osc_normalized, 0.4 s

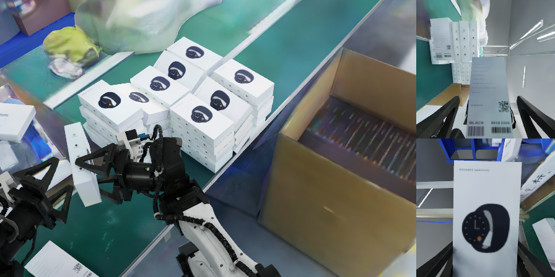R 263 -181 265, 82 58 0, 0 0 -100, 79. L 300 -141 263, 26 -97 -2, 2 -1 100, 94. Camera -203 -6 912, 40 -48 -78, -77 -63 -1

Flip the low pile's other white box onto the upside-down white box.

[-0.021, 0.110, -0.004, 0.003, 0.006, 0.106, -0.47, 0.000, -0.002, 0.014, -0.006, -0.012, -0.002, -0.99]
